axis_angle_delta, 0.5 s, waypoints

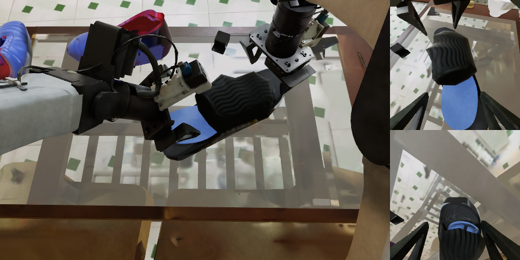R 423 -153 40, 0 1 -100, -80 -60 0, 92. L 323 15 58, 23 -68 -70, -95 -30 -2, 92. Camera 68 -12 539, 41 2 -91, 2 -100 -1

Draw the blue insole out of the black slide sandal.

right position: -0.6 -0.5 -2.2; rotation: -0.18 0.85 0.50 1.4
left position: -0.8 0.1 -2.6; rotation: 0.35 0.88 0.33 3.0
